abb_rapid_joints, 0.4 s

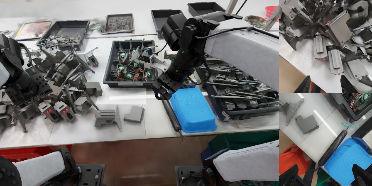R joints 27 80 74 -69 -4 -26, 254 -89 193, 20 19 -96, 79 -61 4, 95. L joints 27 66 56 -56 -6 -17, 227 365 168, 31 28 -91, 70 -72 1, 53. Camera -73 -6 569, 63 2 -78, 2 -100 -1
T_ROB_R: MoveAbsJ [26.6,80.4,74.1,-68.6,-4.4,-25.7], vmax, fine, tool0;
T_ROB_R: g_MoveTo 94.6;
T_ROB_L: MoveAbsJ [26.6,66.5,55.6,-55.7,-6.4,-16.7], vmax, fine, tool0;
T_ROB_L: g_MoveTo 52.8;

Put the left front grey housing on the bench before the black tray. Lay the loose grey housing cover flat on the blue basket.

T_ROB_R: MoveAbsJ [40.4,97.3,73.0,-55.5,-4.5,-36.5], vmax, fine, tool0;
T_ROB_L: MoveAbsJ [29.1,71.3,45.0,-37.9,-8.7,-21.6], vmax, fine, tool0;
T_ROB_L: g_MoveTo 52.2;
